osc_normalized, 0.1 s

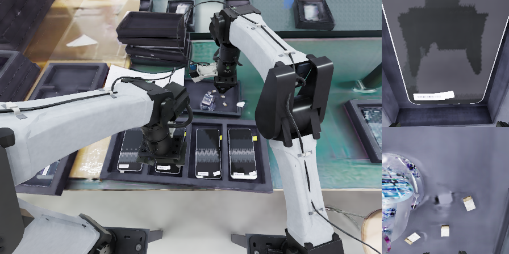R 479 -76 56, 4 1 -100, 100 -4 4, 24. L 205 92 54, -19 -3 -98, -4 -100 3, 74. Camera 50 2 551, 48 4 -88, 4 -100 -3

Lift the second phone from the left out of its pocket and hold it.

[0.001, -0.002, -0.021, 0.003, 0.002, 0.005, 0.48, -0.002, -0.001, -0.022, 0.003, 0.018, 0.002, -0.60]
